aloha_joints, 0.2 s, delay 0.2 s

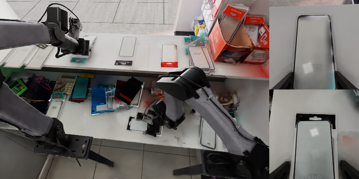R joints 48 159 51 48 -24 -34, 190 4 17, 1 61 -79, 100 -4 -1, 91. L joints 3 92 60 -20 2 3, 415 334 360, 60 1 -80, -1 -100 -2, 74. Camera -71 0 804, 53 10 -84, 12 -99 -5
[0.057, 1.610, 1.047, -0.351, 0.036, 0.054, 0.81, 0.832, 2.774, 0.891, 0.844, -0.417, -0.599, 0.99]

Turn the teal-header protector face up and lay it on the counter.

[0.060, 1.615, 1.055, -0.355, 0.041, 0.056, 0.75, 0.834, 2.775, 0.894, 0.843, -0.408, -0.597, 1.00]
